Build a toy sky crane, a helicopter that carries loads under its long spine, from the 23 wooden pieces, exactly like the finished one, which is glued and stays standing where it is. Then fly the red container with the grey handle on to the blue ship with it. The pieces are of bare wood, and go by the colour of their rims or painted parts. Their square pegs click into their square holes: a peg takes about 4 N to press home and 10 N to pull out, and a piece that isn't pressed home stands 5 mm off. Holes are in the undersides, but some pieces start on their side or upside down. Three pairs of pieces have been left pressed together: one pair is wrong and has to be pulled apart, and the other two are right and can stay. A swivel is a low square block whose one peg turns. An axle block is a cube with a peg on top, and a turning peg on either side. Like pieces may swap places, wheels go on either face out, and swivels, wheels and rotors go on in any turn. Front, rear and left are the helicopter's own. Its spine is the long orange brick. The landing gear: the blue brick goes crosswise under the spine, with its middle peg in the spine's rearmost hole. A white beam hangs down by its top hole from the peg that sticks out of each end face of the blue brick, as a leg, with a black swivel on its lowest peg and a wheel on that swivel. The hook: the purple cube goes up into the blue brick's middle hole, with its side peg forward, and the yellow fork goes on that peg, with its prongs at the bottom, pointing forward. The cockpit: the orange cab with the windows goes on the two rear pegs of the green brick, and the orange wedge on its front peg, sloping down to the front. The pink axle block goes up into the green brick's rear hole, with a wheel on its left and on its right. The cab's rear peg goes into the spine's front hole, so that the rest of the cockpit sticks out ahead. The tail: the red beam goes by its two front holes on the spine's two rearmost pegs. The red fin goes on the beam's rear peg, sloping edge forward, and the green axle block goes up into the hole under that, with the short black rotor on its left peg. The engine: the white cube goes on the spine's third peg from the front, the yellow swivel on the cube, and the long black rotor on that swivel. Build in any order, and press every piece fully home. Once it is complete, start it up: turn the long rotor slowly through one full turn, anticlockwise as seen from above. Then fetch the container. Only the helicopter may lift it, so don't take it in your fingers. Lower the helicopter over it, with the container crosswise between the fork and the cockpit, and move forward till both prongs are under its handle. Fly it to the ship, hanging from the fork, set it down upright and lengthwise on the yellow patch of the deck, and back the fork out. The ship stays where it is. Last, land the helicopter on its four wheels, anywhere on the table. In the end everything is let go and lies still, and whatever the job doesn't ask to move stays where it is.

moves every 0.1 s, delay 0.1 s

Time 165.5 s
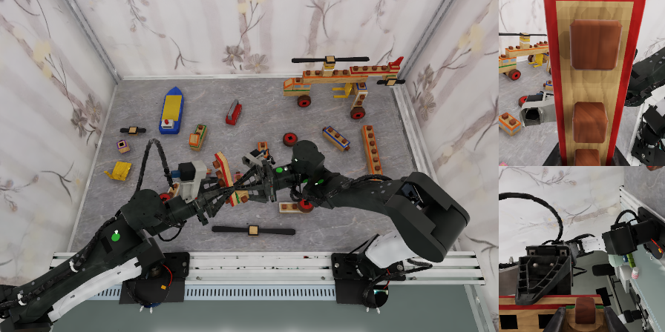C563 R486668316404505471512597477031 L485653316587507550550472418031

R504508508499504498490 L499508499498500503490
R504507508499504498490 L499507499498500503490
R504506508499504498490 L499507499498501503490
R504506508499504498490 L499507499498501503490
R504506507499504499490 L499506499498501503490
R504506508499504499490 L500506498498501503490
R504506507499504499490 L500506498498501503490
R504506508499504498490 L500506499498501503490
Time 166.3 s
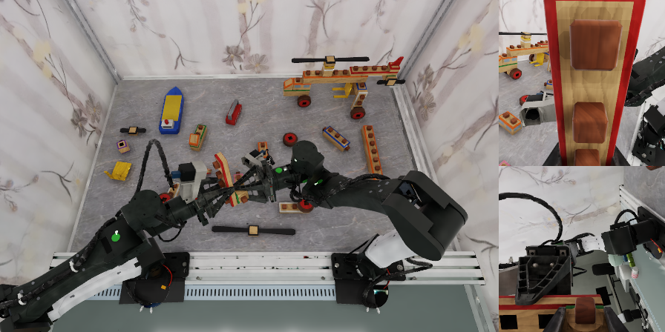C563 R486669316404505471512596477031 L485654316586508550550472418031

R504505508499504498490 L499506499498500503490
R504505508500504498490 L499506499498500503490
R504506508499504498490 L499506499498500503490
R504505508500504499490 L499506499498500503490
R502503504500502499490 L499503500499500501490
R500500500500500500490 L500500500500500500490
R500500500500500500514
R500500500500500500513
R500500500500500500511
R499500497 L501497501
R498500496 L501497501
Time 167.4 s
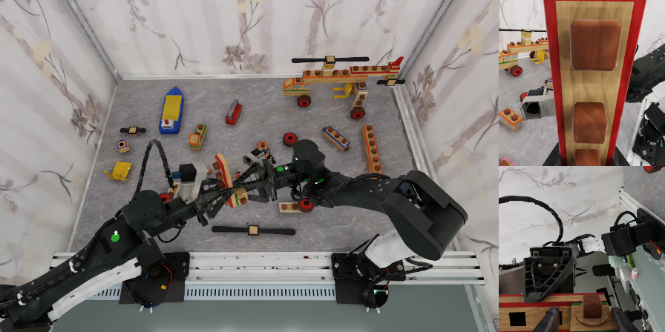C563 R487669317404505472512596477043 L485655316586509550550472418031

R499500497 L501497500
R499500498 L501497500
L501497501
R511500502 L501497501
R523499506 L501497501
R528501516 L501497500
R528502524 L500496500
R520502530501499500500 L500497502502499504490
R512502535500499500500 L500499505503499509490
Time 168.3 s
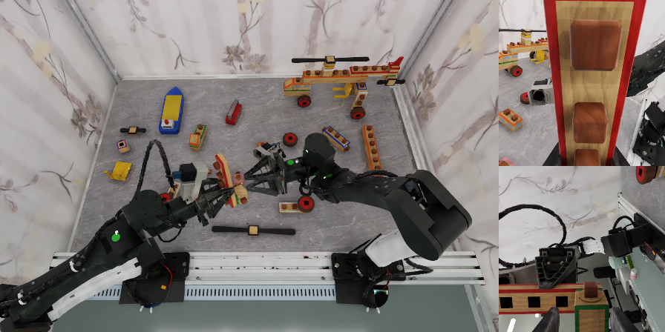C563 R495670325404505474511596476043 L485655316586510550551473418031

R513493535500502500500 L499499507504499513490
R519485532500505500500 L498496507505498516490
R524480527500506499500 L496494507506498516490
R527475523500507499500 L495496507506498517490
R529470520500508499500 L493500508505498518490
